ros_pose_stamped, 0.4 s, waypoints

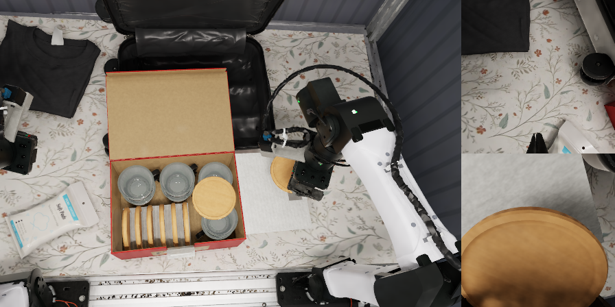R 223 -242 183, -2 -1 -100, 92 -39 -2, 89. L 292 306 182, 54 -15 -83, -26 -97 1, 0. Camera 1 7 886, 35 -13 -93, -4 -99 12
right_pose: {position: {x: 0.2234, y: -0.2425, z: 0.1827}, orientation: {x: -0.832, y: -0.554, z: 0.012, w: 0.003}}
right_gripper: {position: 0.0886}
left_pose: {position: {x: 0.2917, y: 0.3056, z: 0.1821}, orientation: {x: 0.948, y: -0.125, z: 0.290, w: 0.041}}
left_gripper: {position: 0.0000}

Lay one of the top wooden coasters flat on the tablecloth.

right_pose: {position: {x: 0.2480, y: -0.4069, z: 0.1426}, orientation: {x: -0.930, y: -0.368, z: 0.004, w: 0.000}}
right_gripper: {position: 0.0834}
left_pose: {position: {x: 0.2917, y: 0.3056, z: 0.1821}, orientation: {x: 0.948, y: -0.125, z: 0.291, w: 0.041}}
